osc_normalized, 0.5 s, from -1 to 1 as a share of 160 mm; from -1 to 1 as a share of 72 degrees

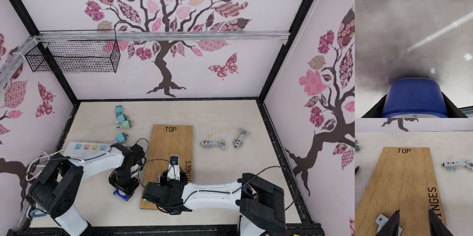R 230 -42 117, 87 -6 -49, -6 -100 1, 41. L 180 180 18, -23 13 -97, -53 -85 2, 64. Camera -118 -52 883, 63 0 -77, -2 -100 -1

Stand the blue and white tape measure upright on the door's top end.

[0.000, 0.000, 0.000, 0.000, 0.000, 0.000, 0.10, 0.078, -0.132, 0.164, -0.114, -0.006, -0.027, 0.51]
